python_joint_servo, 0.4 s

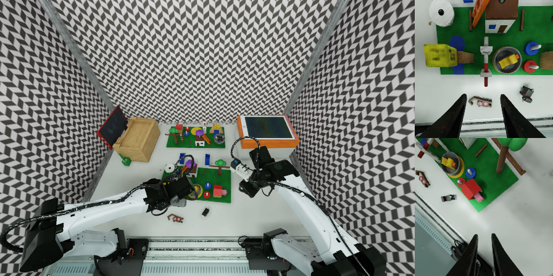R joints 15 67 57 -66 -15 -26, 206 -201 153, 15 31 -94, 70 -71 -12, 22. L joints -60 82 57 -51 -19 -52, 188 85 105, 37 -2 -93, -11 -99 -2, 54. Camera -47 -54 795, 64 1 -77, 0 -100 -1
right.servo_j([0.261, 1.174, 0.999, -1.148, -0.266, -0.460])
right.gripper.move(0.022)
left.servo_j([-1.049, 1.438, 0.989, -0.893, -0.328, -0.900])
left.gripper.move(0.054)

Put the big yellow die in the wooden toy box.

right.gripper.move(0.021)
left.servo_j([-0.918, 1.229, 0.910, -0.895, -0.342, -0.741])
